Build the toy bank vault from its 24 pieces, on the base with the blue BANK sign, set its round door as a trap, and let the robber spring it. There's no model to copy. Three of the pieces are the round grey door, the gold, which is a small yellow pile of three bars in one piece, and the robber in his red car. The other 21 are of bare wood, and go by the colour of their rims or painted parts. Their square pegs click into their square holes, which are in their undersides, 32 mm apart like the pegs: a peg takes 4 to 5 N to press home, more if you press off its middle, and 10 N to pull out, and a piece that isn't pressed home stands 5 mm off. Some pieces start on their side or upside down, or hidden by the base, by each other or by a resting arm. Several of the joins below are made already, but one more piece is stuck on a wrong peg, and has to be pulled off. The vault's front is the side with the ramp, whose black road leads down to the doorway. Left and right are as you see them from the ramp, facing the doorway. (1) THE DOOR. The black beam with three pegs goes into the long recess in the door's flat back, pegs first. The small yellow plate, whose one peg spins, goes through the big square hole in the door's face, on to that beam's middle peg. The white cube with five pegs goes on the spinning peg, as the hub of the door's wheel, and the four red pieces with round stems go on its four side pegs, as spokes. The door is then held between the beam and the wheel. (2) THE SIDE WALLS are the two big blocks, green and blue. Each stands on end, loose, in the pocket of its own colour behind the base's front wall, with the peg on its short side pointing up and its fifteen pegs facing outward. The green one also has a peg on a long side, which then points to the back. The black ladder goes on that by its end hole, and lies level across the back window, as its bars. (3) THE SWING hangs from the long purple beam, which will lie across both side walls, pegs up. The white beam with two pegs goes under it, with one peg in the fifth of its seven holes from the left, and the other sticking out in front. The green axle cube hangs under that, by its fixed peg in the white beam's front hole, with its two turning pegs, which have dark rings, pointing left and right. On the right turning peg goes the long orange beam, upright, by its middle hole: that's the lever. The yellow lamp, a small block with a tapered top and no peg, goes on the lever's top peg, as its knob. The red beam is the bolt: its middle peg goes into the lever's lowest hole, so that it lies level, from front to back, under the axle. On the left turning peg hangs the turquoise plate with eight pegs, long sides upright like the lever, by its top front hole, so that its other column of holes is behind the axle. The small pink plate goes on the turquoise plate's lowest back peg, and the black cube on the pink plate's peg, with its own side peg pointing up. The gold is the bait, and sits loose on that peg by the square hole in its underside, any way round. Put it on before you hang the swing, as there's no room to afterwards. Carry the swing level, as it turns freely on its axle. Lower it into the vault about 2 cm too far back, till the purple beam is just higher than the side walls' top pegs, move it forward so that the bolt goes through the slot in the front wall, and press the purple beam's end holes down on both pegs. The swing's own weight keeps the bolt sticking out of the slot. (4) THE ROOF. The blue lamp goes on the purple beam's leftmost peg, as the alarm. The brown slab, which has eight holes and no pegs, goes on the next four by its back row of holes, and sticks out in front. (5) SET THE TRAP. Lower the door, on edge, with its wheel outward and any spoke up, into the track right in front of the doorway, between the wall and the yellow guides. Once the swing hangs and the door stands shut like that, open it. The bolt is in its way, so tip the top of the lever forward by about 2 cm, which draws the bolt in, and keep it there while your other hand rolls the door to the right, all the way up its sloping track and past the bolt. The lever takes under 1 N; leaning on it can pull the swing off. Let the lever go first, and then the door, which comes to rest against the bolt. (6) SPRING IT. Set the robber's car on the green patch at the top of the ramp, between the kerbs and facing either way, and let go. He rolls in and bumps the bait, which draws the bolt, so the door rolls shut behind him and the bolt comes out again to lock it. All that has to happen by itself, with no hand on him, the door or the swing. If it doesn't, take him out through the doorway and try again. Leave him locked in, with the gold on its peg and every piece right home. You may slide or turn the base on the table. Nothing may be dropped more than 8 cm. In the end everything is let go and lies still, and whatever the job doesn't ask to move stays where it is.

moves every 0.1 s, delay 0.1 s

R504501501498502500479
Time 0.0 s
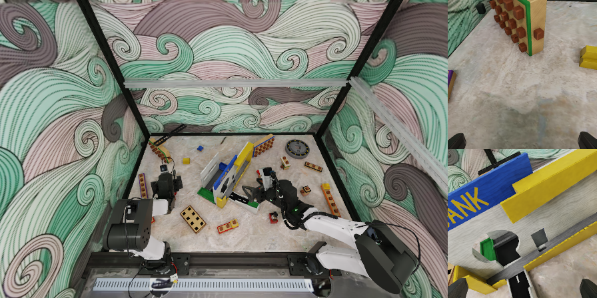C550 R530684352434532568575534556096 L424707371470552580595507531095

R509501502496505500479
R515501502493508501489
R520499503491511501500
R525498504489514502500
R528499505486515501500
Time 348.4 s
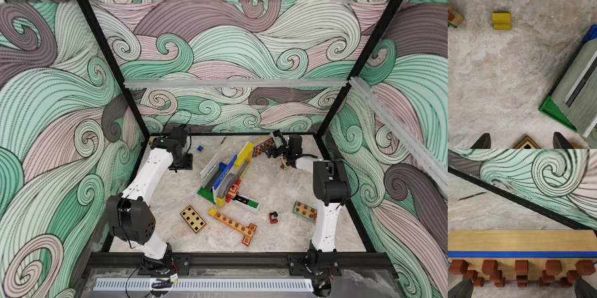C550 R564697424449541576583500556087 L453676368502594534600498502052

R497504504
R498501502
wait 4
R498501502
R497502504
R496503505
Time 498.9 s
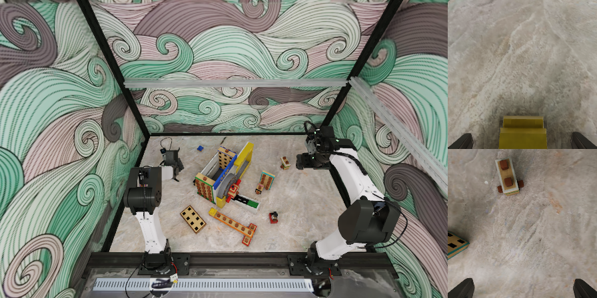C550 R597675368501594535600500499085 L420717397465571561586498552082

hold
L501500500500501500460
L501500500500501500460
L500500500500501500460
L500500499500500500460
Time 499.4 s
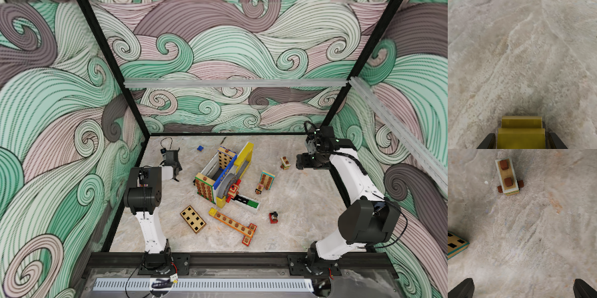C550 R597675368501594535600500499085 L420717397466571561586498551039

L500500499500500500461
L500500499500500500461
L500500499500500500461
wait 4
L500492499
L500484499
L503470500
L505457501500501500490
L518445503503504500490
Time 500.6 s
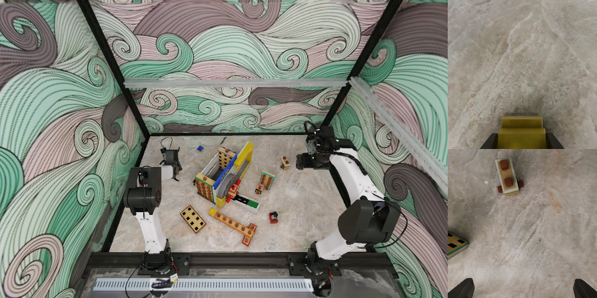C550 R597675368501594535600500499085 L420715397466572560586499551039

L530440504505507500490
L545443500505510500490
L555447498505513500490
L557448493505513499490
L556447491506513499490
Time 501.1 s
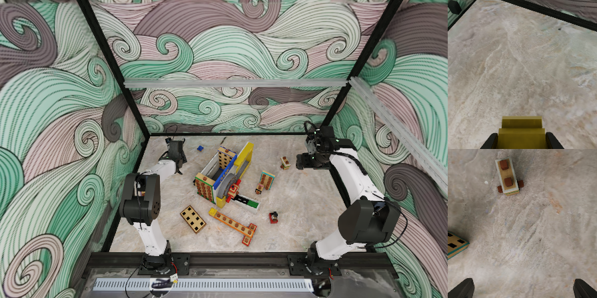C550 R597675368501594535600500499085 L436695399474567569592495539039

L555446488506513499490
L555445485507513498490
L554446481507513498490
L553447477507513497490
L552448474507513497490
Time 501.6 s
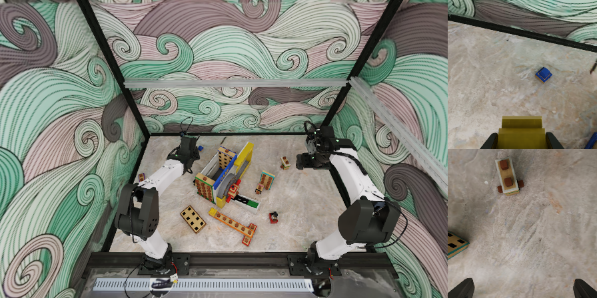C550 R597675368501594535600500499085 L456679396488562577597491523039

L552448471507513497490
L551450468507514496490
L550452465507514496490
L543459467506512496490
L539464469504511496490
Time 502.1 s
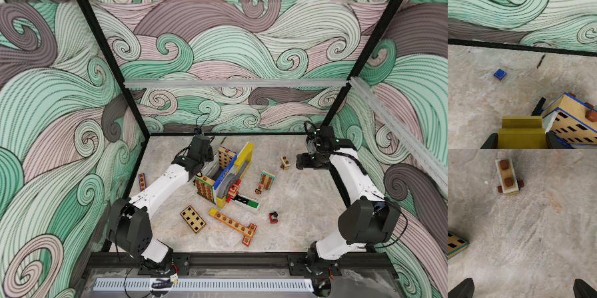C550 R597675368501594535600500499085 L478663385507556583599487501039

L534469472504510497490
L522477480502506497490
L523479479502507497490
L527479477502507497490
L535477472503510497490
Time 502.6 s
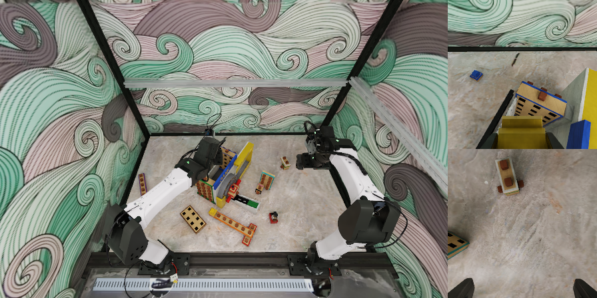C550 R597675368501594535600500499085 L490657378518554582598486488039

L526478478503507497490
L524482481502506497490
L527486481501507498490
L536490478500509498490
L540500479499509500490
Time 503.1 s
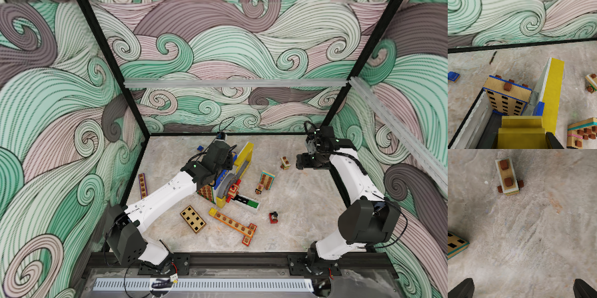C550 R597675368501594535600500499085 L505653369531552579595485473039

L539511484497508501490
L539519487496507503490
L526512492498504501490
L525512494498503501490
L526513495498503500490
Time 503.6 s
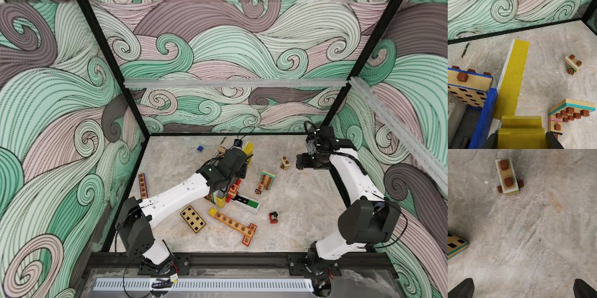C550 R597675368501594535600500499085 L518661364536558573593488464039

L533520495498504501490
L526514495
L525515495499502501490
L526514495499502500490
L530517495499503500490
